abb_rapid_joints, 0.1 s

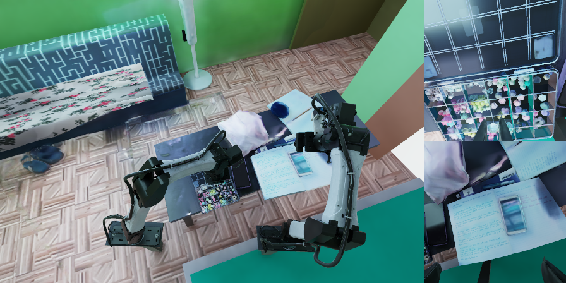R joints -12 78 99 -84 -6 -11, 277 -349 310, 47 1 -88, 2 -100 0, 92. L joints -56 119 96 -68 -1 -68, 220 -17 70, 2 1 -100, 20 -98 -1, 9. Camera -142 -20 993, 52 2 -85, 3 -100 -1
T_ROB_R: MoveAbsJ [-12.1,77.8,99.2,-84.5,-6.0,-11.3], vmax, fine, tool0;
T_ROB_R: g_MoveTo 91.8;
T_ROB_L: MoveAbsJ [-56.4,119.0,95.8,-67.5,-0.8,-67.9], vmax, fine, tool0;
T_ROB_L: g_MoveTo 9.4;

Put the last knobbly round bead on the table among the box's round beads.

T_ROB_L: MoveAbsJ [-58.3,125.8,107.6,-71.2,-0.2,-71.4], vmax, fine, tool0;
T_ROB_L: g_MoveTo 3.2;
